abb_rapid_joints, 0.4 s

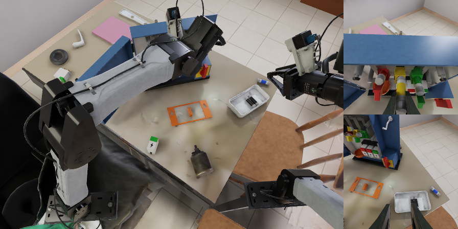R joints -4 53 55 -42 -24 -18, 283 -264 251, 74 35 -57, 43 -90 0, 30. L joints -50 114 105 -42 -46 -45, 416 11 228, 83 14 -54, 19 -98 4, 14. Camera -60 53 693, 46 -5 -88, -6 -100 2
T_ROB_R: MoveAbsJ [-3.9,52.8,55.3,-41.5,-23.6,-18.0], vmax, fine, tool0;
T_ROB_R: g_MoveTo 30.3;
T_ROB_L: MoveAbsJ [-49.8,113.8,105.2,-42.5,-46.5,-44.6], vmax, fine, tool0;
T_ROB_L: g_MoveTo 13.8;

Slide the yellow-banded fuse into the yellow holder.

T_ROB_R: g_MoveTo 30.4;
T_ROB_L: MoveAbsJ [-49.8,114.4,103.3,-41.8,-46.1,-43.9], vmax, fine, tool0;
T_ROB_L: g_MoveTo 0.0;
